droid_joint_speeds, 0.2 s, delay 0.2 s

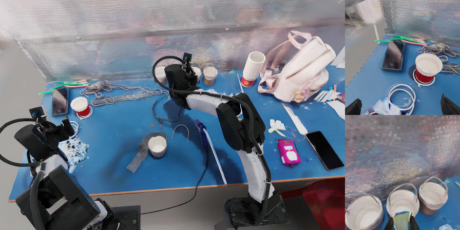R joints 31 129 93 10 52 19, 568 -75 152, 88 -38 -27, -39 -92 2, 16. L joints 40 78 32 21 23 9, 339 461 154, 90 25 -37, 27 -96 1, 88. Camera -95 36 828, 54 -2 -84, -7 -100 -1

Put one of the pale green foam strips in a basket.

[-0.10, 0.19, 0.18, 0.01, -0.14, 0.02, 0.84, 0.00, 0.00, 0.00, 0.00, 0.00, 0.00, 0.05]
